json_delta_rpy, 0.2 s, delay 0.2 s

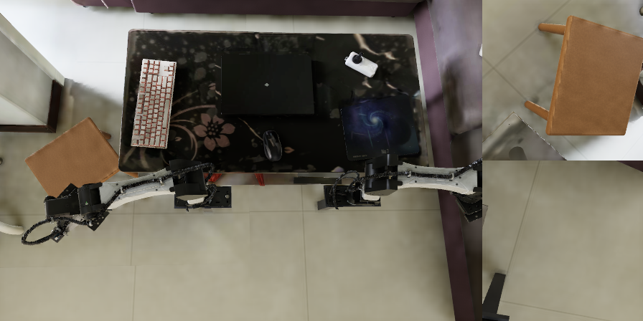R -44 -524 253, -12 -33 -94, -92 -32 23, 93. L -52 642 204, 4 47 -88, 59 70 40, 94. Camera -147 198 1299, 22 -5 -98, -1 -100 4

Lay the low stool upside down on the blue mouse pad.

{"right": {"position": {"x": 0.0, "y": -0.4, "z": -0.1}, "rotation": {"roll": -0.3, "pitch": 0.0, "yaw": -0.3}, "grip": 1.00}}
